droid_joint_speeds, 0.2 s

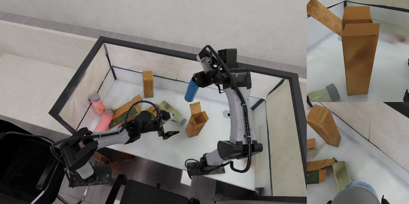R joints -1 88 113 -76 -19 -15, 354 -262 371, 61 32 -73, 39 -92 -8, 44. L joints -58 100 52 33 25 5, 204 -148 192, 11 -97 -22, -99 -12 1, 92. Camera -118 -24 982, 50 -3 -86, -7 -100 -1

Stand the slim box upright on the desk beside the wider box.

[0.00, 0.00, 0.00, 0.00, 0.00, 0.00, 0.64, -0.05, 0.13, 0.01, 0.22, -0.09, -0.07, 0.00]
